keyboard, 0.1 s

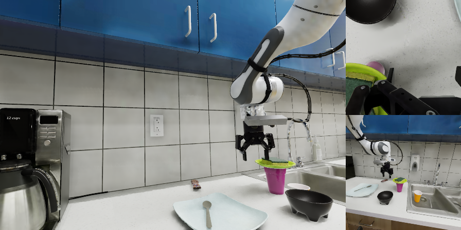R 332 131 701, 3 100 0, -100 3 -3, 88. Camera 417, 0 -8 100, 100 2 0

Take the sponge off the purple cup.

> d7 r2 w4
